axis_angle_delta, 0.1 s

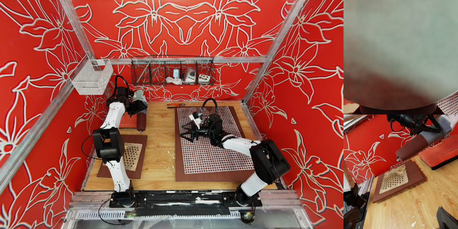R 308 4 203, 11 98 -14, 87 -16 -47, 94. L 499 269 186, 51 -41 -75, 3 -87 50, 58. Camera -136 63 872, 65 1 -76, 0 -100 -1

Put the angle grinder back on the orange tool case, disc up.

right position: -1.9 1.2 -3.4; rotation: -0.60 -0.71 0.37 11.7; gripper: 9.4
left position: 0.7 1.7 -2.4; rotation: 0.54 0.79 -0.28 6.9; gripper: 1.8
